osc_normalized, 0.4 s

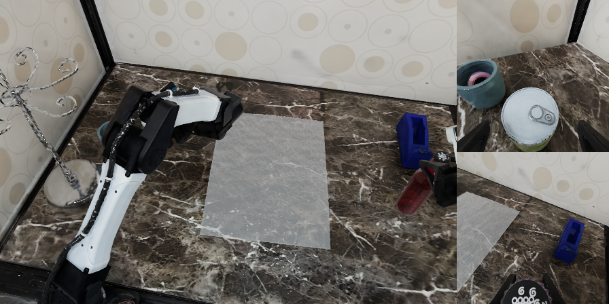R 341 -327 208, 82 35 -45, 44 -89 10, 30. L 467 285 76, 31 88 -35, 94 -34 -2, 95. Camera -117 0 754, 60 11 -80, 19 -98 1

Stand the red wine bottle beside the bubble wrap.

[-0.014, 0.007, -0.078, 0.021, 0.063, 0.008, 1.00, 0.000, 0.000, -0.018, 0.006, 0.006, -0.002, -1.00]
